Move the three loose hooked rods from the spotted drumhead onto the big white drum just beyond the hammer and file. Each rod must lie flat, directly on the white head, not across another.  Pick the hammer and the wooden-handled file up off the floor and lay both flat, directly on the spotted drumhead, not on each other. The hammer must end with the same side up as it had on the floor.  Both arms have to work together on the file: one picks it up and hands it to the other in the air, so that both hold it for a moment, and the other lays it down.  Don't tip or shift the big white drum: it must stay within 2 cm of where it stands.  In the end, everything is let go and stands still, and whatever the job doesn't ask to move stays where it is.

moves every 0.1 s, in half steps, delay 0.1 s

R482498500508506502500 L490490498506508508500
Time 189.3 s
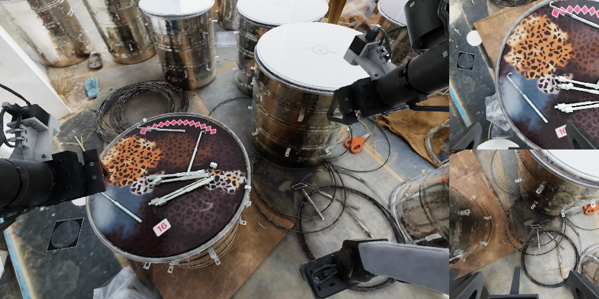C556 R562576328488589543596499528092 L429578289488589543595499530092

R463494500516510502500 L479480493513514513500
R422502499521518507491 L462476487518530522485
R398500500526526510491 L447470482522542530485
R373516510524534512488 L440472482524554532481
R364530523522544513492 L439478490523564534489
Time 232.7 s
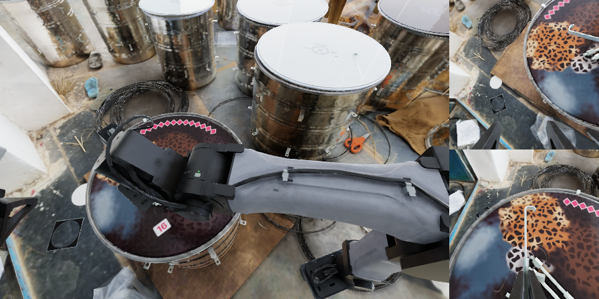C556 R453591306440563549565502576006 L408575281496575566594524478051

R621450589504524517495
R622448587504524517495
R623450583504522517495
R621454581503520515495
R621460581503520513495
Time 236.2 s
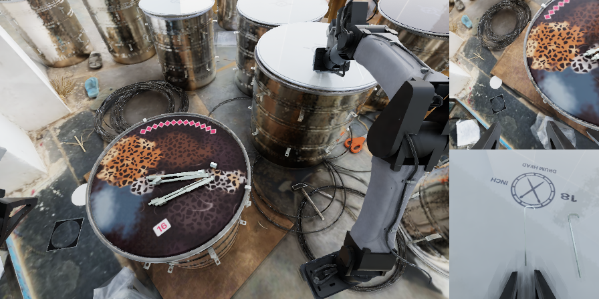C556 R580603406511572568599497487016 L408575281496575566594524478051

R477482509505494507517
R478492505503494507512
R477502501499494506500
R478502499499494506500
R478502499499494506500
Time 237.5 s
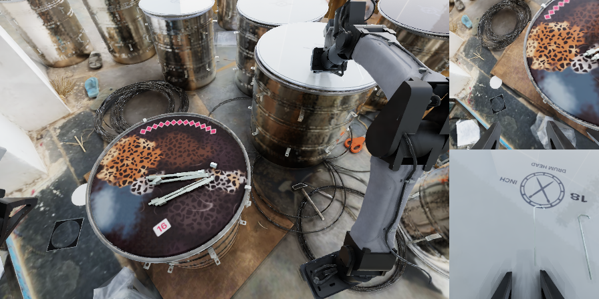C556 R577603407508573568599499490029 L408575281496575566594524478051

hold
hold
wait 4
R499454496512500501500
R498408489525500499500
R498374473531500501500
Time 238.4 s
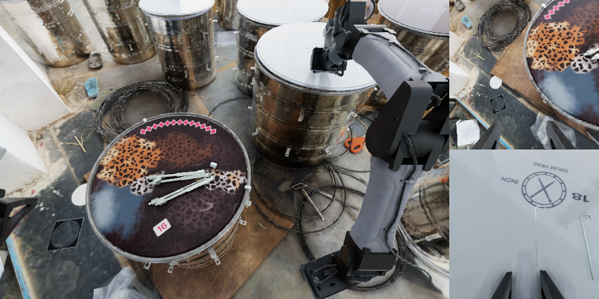C556 R577603406507573568600499491029 L408575281496575566594524478051

R499340457537502498500
R515332425537500498500
R529344398533498497500
R532400360517492498500
R532448339503488495500
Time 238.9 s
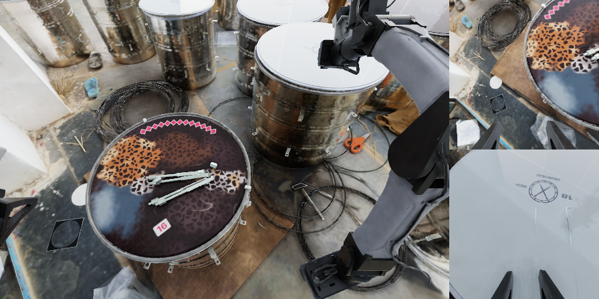C556 R574588392502568573600503495029 L408575281496575566594524478051

R532480331494484492500
R524494329490480492500
R527508334490476492500
R533522333488476491500
R546544342488476491500
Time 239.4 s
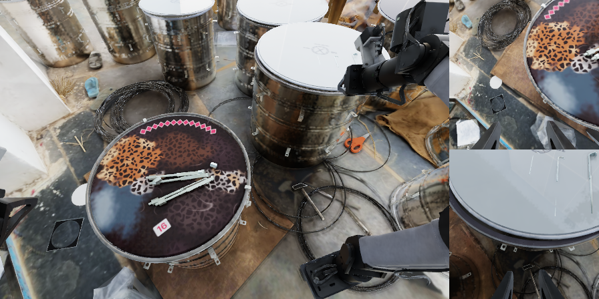C556 R580590357494576565600503506029 L408575281496575566594524478051

R552558352488476489500
R560576368488476489500
R564586381490476488500
R577600403492474488500
R587610421493474486500
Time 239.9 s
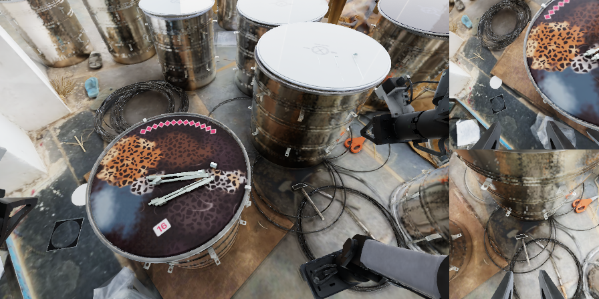C556 R593606333490583554599504513029 L408575281496575566594524478051

R590610428495474487500
R592614430495472485500
R594612427498474483500
R598608428499474479500
R602612422495474476500
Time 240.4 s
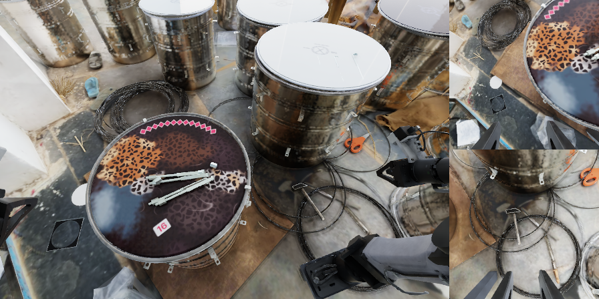C556 R612633313485589543598507520029 L408575281496575566594524478051

R605616417489474475500
R615612417490474473500
R626606415488476471500
R626606415486476470500
R631606417487476468500
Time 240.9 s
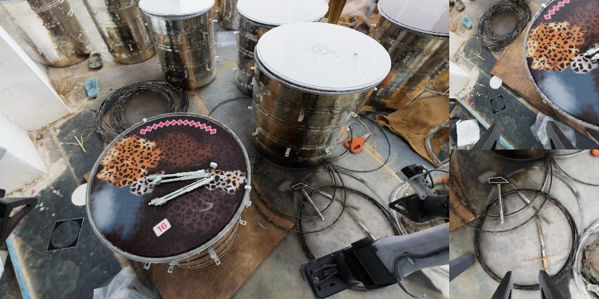C556 R630657298484592536596506529029 L408575281496575566594524478051

R616620420484478472500
R602632420483480476500
R583638433484484478507
R572640442486486478507
R559628456490490481508
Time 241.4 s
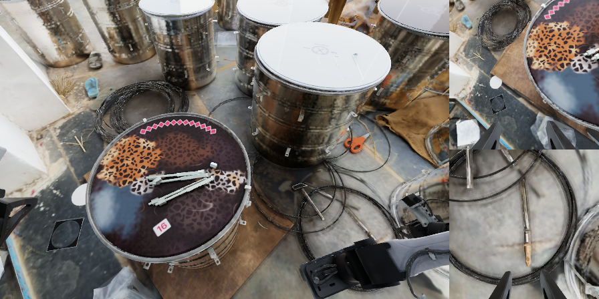C556 R644683287486594530593502536034 L408575281496575566594524478051

R551618464492492482500
R541596474493496484505
R535582481495496485500
R527560488497498487500
R522546493498498489500
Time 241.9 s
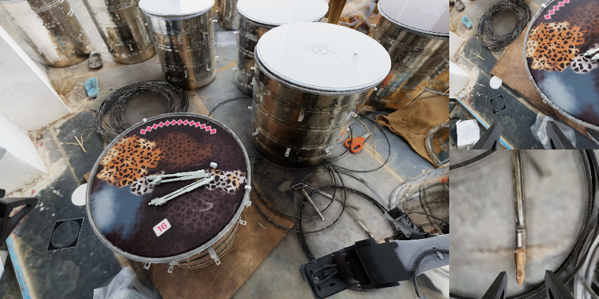C556 R648705285488595529592499540042 L408575281496575566594524478051

R495526493498498500500
R471512493496496507500
R471504491496496507500
R476502490496498507500
R476502490496498507500
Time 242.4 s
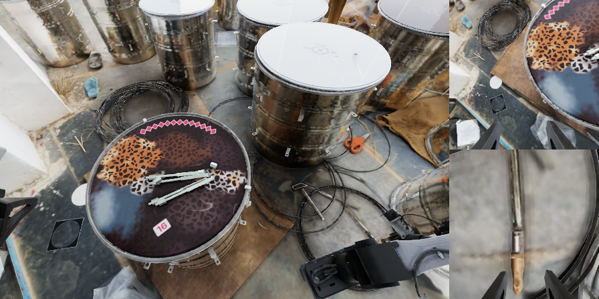C556 R649710285489595529592498540042 L408575281496575566594524478051

R474502488496498507500
R474502490496498507500
R476502490496498507500
R476502490496498507500
R474502490496498507500
R474502488496498507500
R474502488496498507500
R476502490496498507500
R476502490496498507500
R474502488496498507500
R494516482498500502516
R512530476499502496516
R516552473499502496508
R520564474497502493500
R518562475
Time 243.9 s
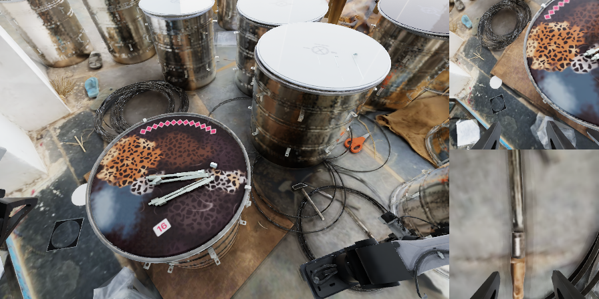C556 R649715284489595529591498540058 L408575281496575566594524478051

R514556476
R513542480
R513532480
R509516486
R507508489
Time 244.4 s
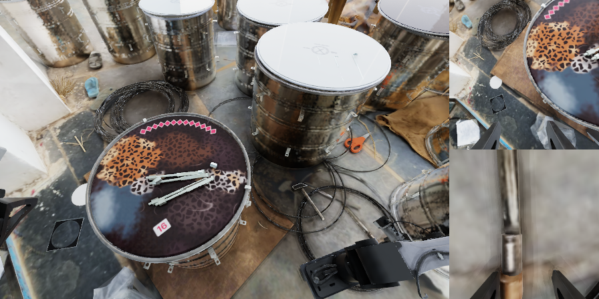C556 R650725283490595529592497540058 L408575281496575566594524478051

R500494490498500500500
R496482491498500502500
R484490490497500505500
R472500490498500510500
R474500488496500509500
R474500488496500509500
R474500488496500509500
R474500488496500509500
R474500488496500509500
R474500488496500509500
R476500488496500507500
R484498490497500505500
R494498492
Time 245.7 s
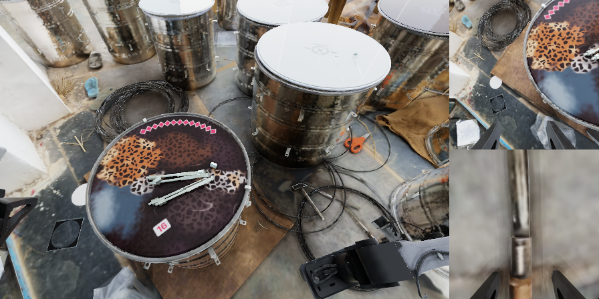C556 R647725282486595529592501540058 L408575281496575566594524478051

R501498494
R503498495
R503498495
R503498495
R503498495
R503498495
R503498495
R503498497
R505498497
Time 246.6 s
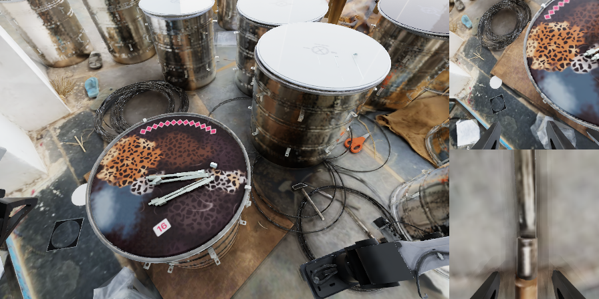C556 R647725282486595528591502541058 L408575281496575566594524478051

R503498497
R503498497500500500460
R503498497500500500460
R504498499500500500462
R505498497500500498481
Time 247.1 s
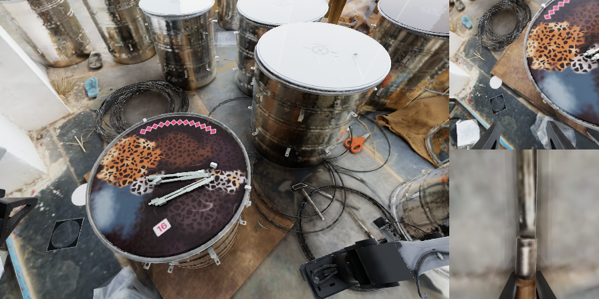C556 R647725282486595528591502541019 L408575281496575566594524478051

R504498499500502500483
R504498499500502498483
R504498499500502498483
R504498499
R504498499
R504498499
R504498499
R506498499
R506498499
R507498497
R506498499
R506498499
R506498499
R506498499
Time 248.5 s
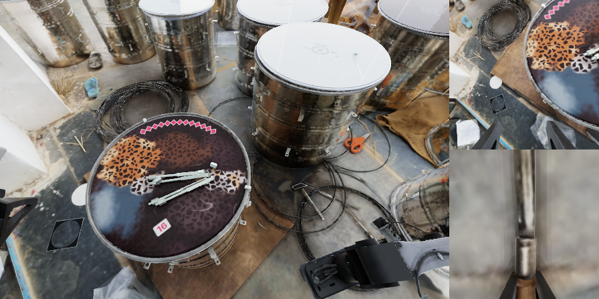C556 R646725282486595528591502541018 L408575281496575566594524478051

R506498499
R506498499
R530476492490502490490
R553454483480502479490
R556440459474502480490
R561434440474502480490
R566430435476502480490
R557430431479502485490
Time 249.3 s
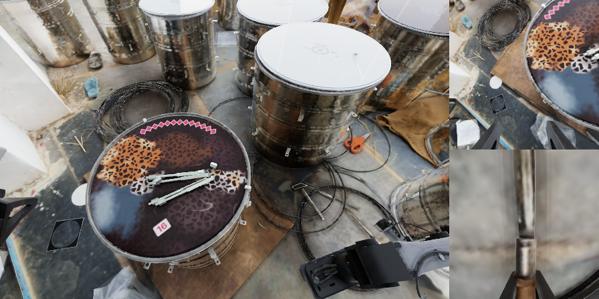C556 R648719275490598517592502539018 L408575281496575566594524478051

R541408454484498488490
R525384479491494494490
R505364513500492498490
R494358536506492499490
R463360555510490502490
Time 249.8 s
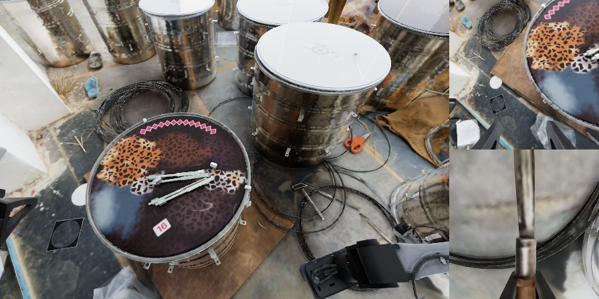C556 R653702268497599510593499537018 L408575281496575566594524478051

R432364573513488507490
R407368584516486510490
R401370586518488510490
R399372586519490508490
R397372585521490509490
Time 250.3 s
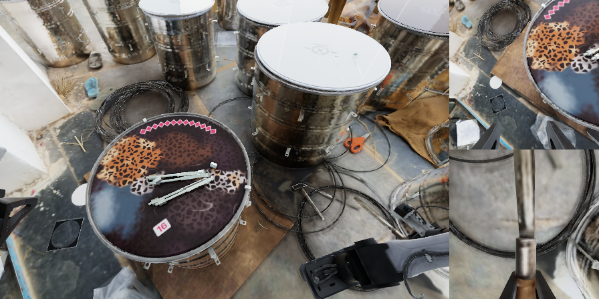C556 R639677279494599513589499546018 L408575281496575566594524478051

R393372585520492511490
R389372584519492515490
R394368587519492515490
R396362589520494513490
R389362586519494515490
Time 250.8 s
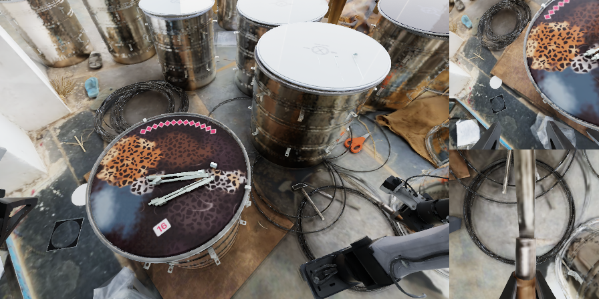C556 R621653294493598520584495555018 L408575281496575566594524478051

R385360583519494517490
R384360580518492518490
R380360578516490518490
R373364574516484518490
R368366569515482516490
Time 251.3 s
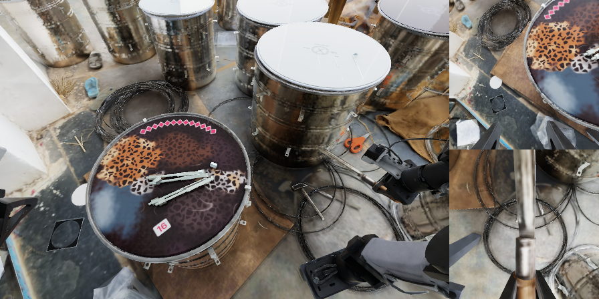C556 R597628309485595526575494566018 L408575281496575566594524478051

R367376564511476515490
R365384564509472514490
R366392560506464510490 L525492516505512507500
R366400560505458507490 L553484530508524512500
R361410555505450503490 L586490554512542511500
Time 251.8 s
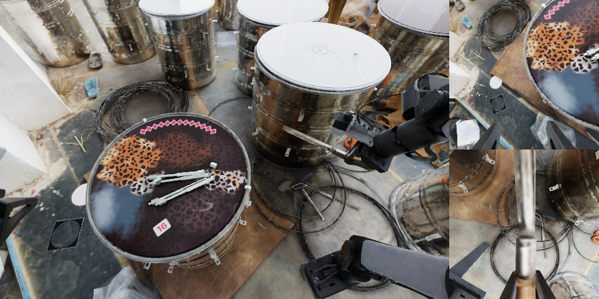C556 R570609321475594522554494584018 L410575282498575566594525476051

R359416552508446502490 L608498574514556511500
R355422545513442499490 L617520592511566505500
R351428542515440497490 L614536605509570498500
R344442537517440496490 L617532608511570498500
R339450533519440496490 L615530610513570499500
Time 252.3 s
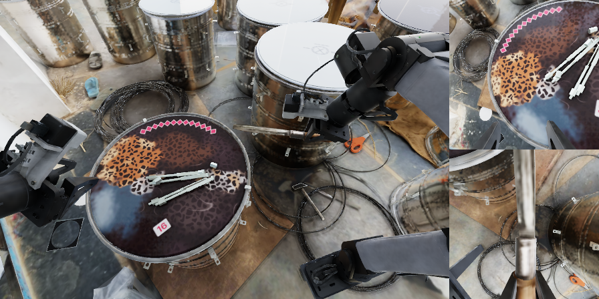C556 R543598328469594514518492598018 L433577295523573564578525443051

R336460535527442500490 L609518600516564500500
R333462540532444503490 L600506594518558500500
R346468537534450506490 L584502582518548500500
R357470535533454507490 L573496576518544502500
R378470534533462509490 L559494558516536500500
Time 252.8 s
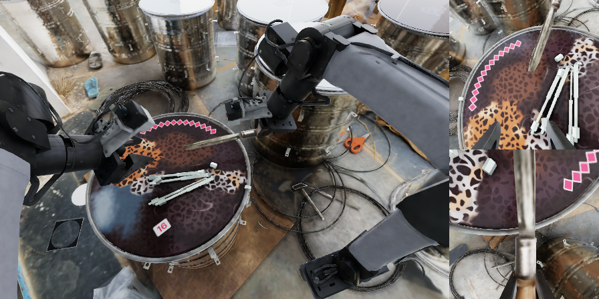C556 R513596329469595507480486597018 L455583310548571551552523418051

R388468534530466511490 L549494546513530499500
R409468533528474512490 L530494531511518498500
R422470528524478512490 L519492523508512500500
R446478514514484511490 L506500512504506499500
R458482505507488514490 L498508508501502496500
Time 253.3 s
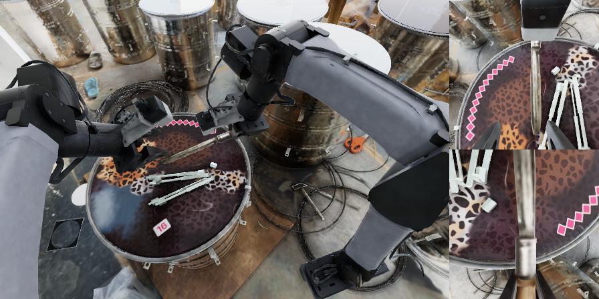C556 R499597330469595507462480590018 L461584314555570546542525412051

R468480505505492513490 L498508508
R468478505505492513490 L502508509
R468478507505492513490 L502508509
R468478507505492513490 L502510509
R468478507505494513490 L502510509
R468478507505494513490 L502510509
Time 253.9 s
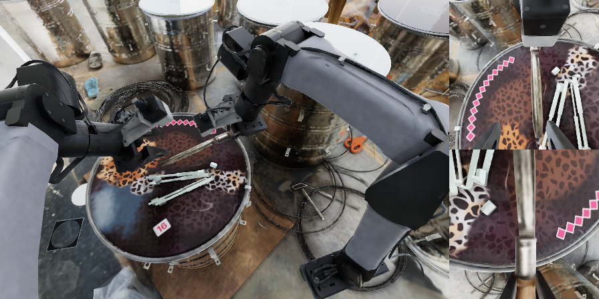C556 R499598330469595507461481590018 L461584314555570546541525412051

R468476507505494513490 L502510509
R468476507505494513490 L502510509
R468476507507494514490 L502510509
R467476509507494516490 L501508506
R468476507507494516490 L501504504
R468476505505494513490 L499502504
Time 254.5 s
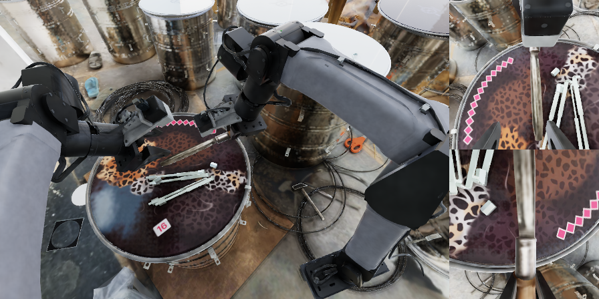C556 R499598330469595507461481590018 L461585315557569545541523412051

R468476505505494513490 L499502504
R468476505505494513490 L499502504
R468476507505494513490 L499502504
R468476507507494514490 L499502504
R470478504505494513490 L499502504
R472480504506494512490 L499500504
R472480504506494512490
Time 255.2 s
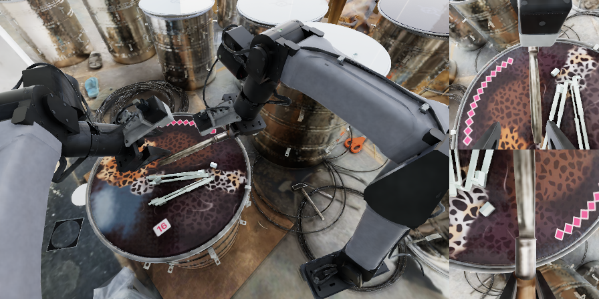C556 R498598330468595507461480590018 L462585315557569545541523412051

R472480504506494512490
R472480504506494512490
R474480504506494512490
R476482505506496512490
R482488506504498509490
R486490509505498507490
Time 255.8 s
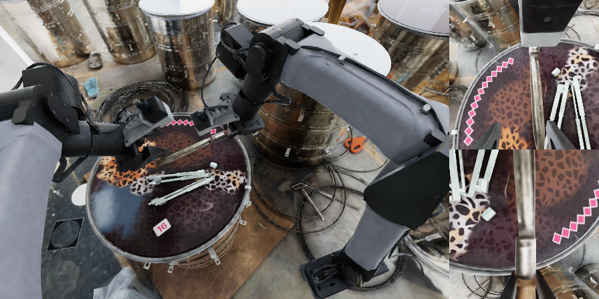C556 R497596329466594507460479589018 L461585315557569545541524412051

R486490509505498507490
R486490509505498507490
R486490509505498507490
R487490511505500505490
R487490511505500505490
R488492510505500505490
R490494508505500505490
R490494508505500505490
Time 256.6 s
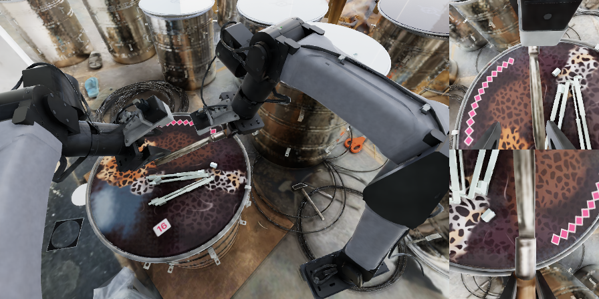C556 R496596329465594507460479589018 L461585315557569545541524412051

R490494508505500505490
R490494508505500505490
R490494508505500505490
R490494508503500505490
R493496505
R495496503
R495496503
R495496503 L510504502505500503500
R495496503 L519506506513502505500
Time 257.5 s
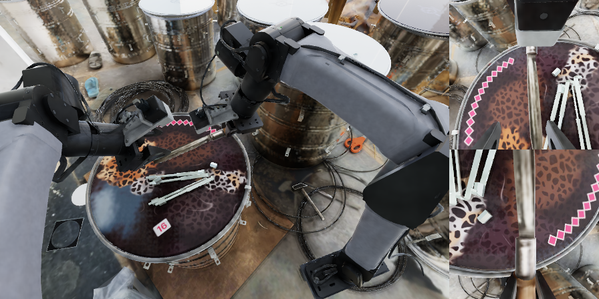C556 R495596330464593508460477589018 L461585316557569545541524412051

R495496503 L523528505511500505500
R495496503 L524532503511498507500
R495496503 L520520504511498505500
R495498503 L511510507511496505500
L499510504503496503500
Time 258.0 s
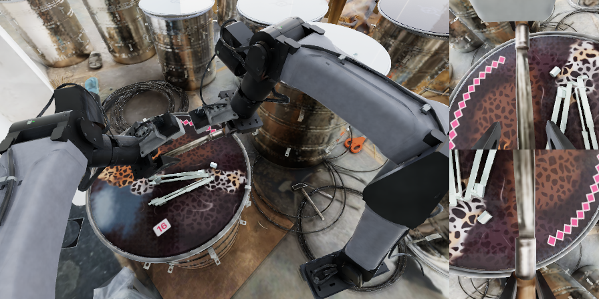C556 R495595330464593508460477589018 L465595316558568544539524411051

L495514497496496501500
L495506495
L497504495
L499504496
L499504496
L499504496
L499504496
L499504496
L499504496
L499504496
L499504496
L501504496
L501502496
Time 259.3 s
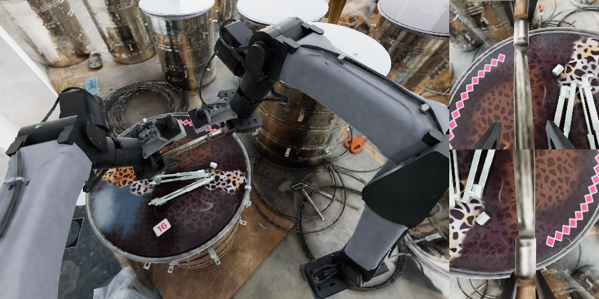C556 R495595331463593508460476589018 L465597316557569545539525411051

L501502496
L501502496
hold
L501500496
R502500498 L501502496498498498460
R503500497 L501502496498498498460
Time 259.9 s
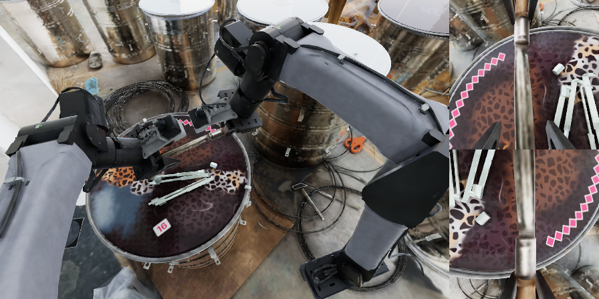C556 R495595331463593508460476589018 L464597316557569545540524412041

R502500498 L501500496498498500469
R502500498 L503500495500500500483
L503500495500500500484
L501500494500500500484
L501500496
L501500494
L503500495
L503500495
L503500495
L501500496
R500500498502498500527 L501500496
R500500498502498500527 L501500494
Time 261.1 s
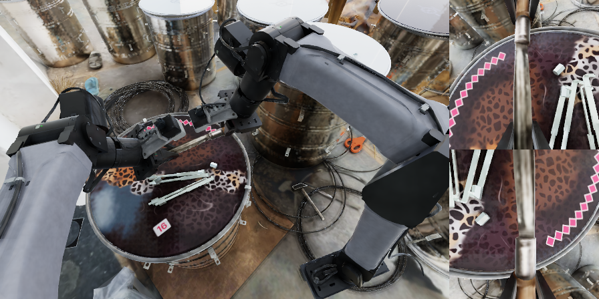C556 R495595331463593508460477589022 L464598316557569545541523412017

R502500498500498500522 L501500496
R507502497 L504490499
R507504495 L506486499505502497490
R509504496 L508486500505502497490
R527504500489506493500 L506486499505502497490
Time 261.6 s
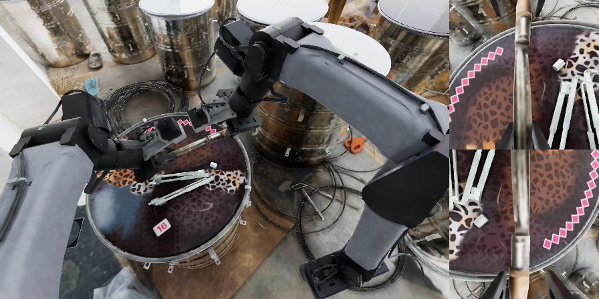C556 R494595331461592508459475587044 L464599316555571544541522412017

R543502501482508490500 L506486499505502495490
R583484496479516491500 L506484499505502495490
R623478489477524491500 L508484500505504495490
R654496481472542496500 L490476506505502495490
R667500470475554503500 L469470509505500495490
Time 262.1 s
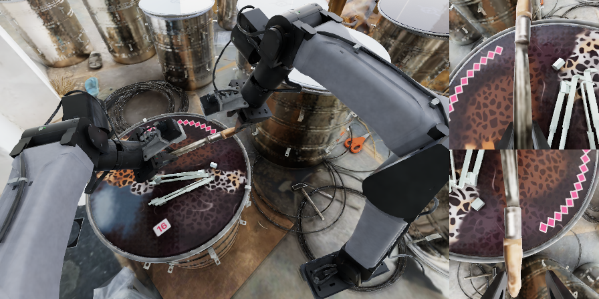C556 R503592335460591508466478591044 L464600316555571544541522412017

R670512456474562506500 L429474513501494494490
R663518461475566511500 L398478516500492492490
R651536466475568513500 L388488514496492489490
R643552473477568513500 L398496508491494486490
R631574472480566514500 L431510505490500481490
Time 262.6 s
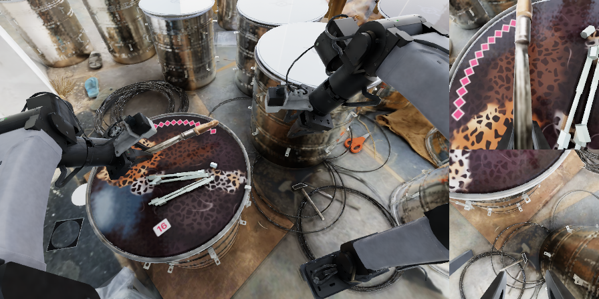C556 R537595331459591511505490599044 L444602319551574544550516415017

R621588472483566513500 L458520503488502479490
R604604474487564511500 L487518501490506479490
R593614480492562508500 L502510502494506480490
R584630484496560501500 L510500502500504484490
R581640487497558495500 L510498500500504484490
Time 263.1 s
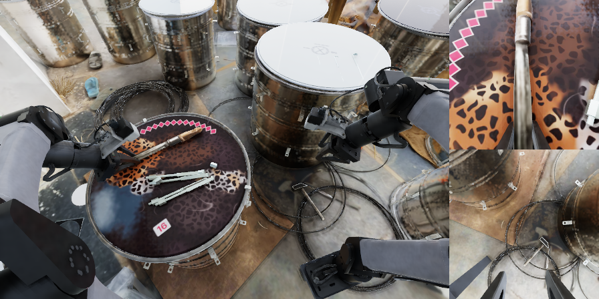C556 R562619324460590519548503588044 L435610320555575536552503415017

R572652490493558494500 L513500499500502484490
R572662490491558494500 L513500499500502484490
R572664490492558492500 L513502497497502485490
R574666488492560492500 L513504497497502485490
R574658490494558490500 L513504497497502485530
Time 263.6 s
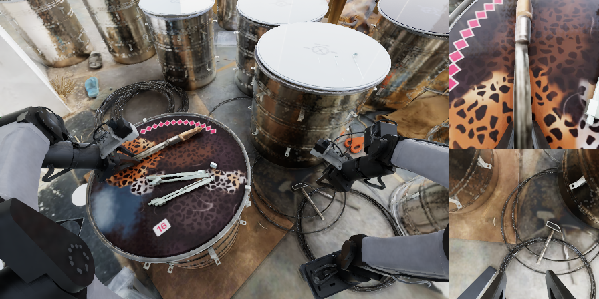C556 R572651319466591525573509568044 L435610320556574536552503415017

R575652494498558489500 L513504497497502487530
R572654500500552490500 L513504495497502487524
R567654501501548488500 L512504494496502489500
R569646520505542487500 L512504494496502489500
R572636537510536484500 L512504494496502489500
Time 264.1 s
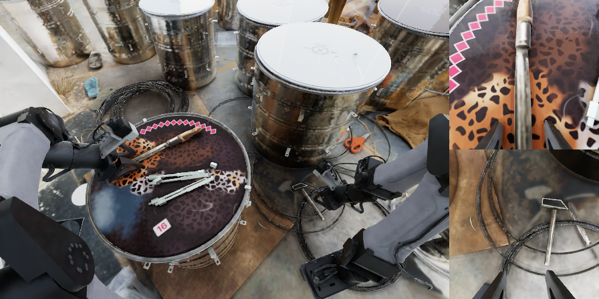C556 R581683316472592528588513545044 L436610320557573537552502415046

R565622539512528484495 L512504494496502489500
R560610542512522484495 L512504494496502489500
R545592529507518487500 L510504494496502491500
R532582513502514490500 L506504493497502495500
R520564500497510493500 L504504493
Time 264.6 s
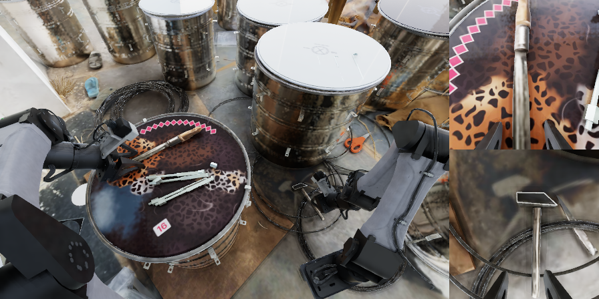C556 R588705324479591537592506539040 L437610320560571537551501414046

R514552491495508495500 L503504495
R512524494497506493500 L501504494
R511504498497504493500 L501504494
R508500494495504495500 L501504494
R507502487493506496500 L501504494
